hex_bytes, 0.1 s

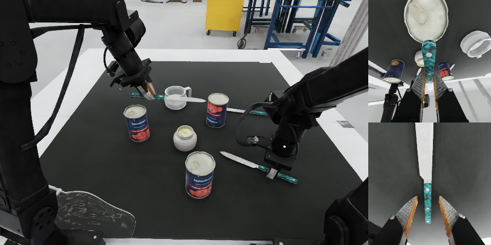R 257 474 340, 0 100 -1, 49 1 87, 41. L -100 313 495, 39 92 3, 13 -9 99, 12. Camera 491, 0 65 76, 100 0 0

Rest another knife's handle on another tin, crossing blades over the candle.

8048058008008008008A3800800800800800800FFF
